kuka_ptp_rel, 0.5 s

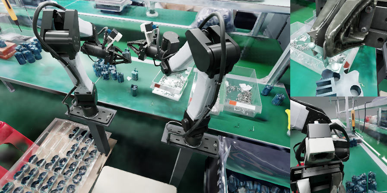R joints 38 91 37 64 -47 13, 239 115 258, 7 99 12, 99 -6 -10, 1. L joints 18 79 48 -77 75 100, 219 130 193, 22 -94 -26, -95 -26 13, 31. Camera -394 -160 616, 67 22 -71, 31 -95 0

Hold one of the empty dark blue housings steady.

R: PTP_REL {A1 0.40, A2 0.39, A3 -0.10, A4 0.38, A5 0.41, A6 -0.11}
R: GRIP(0.0)
L: GRIP(0.0)
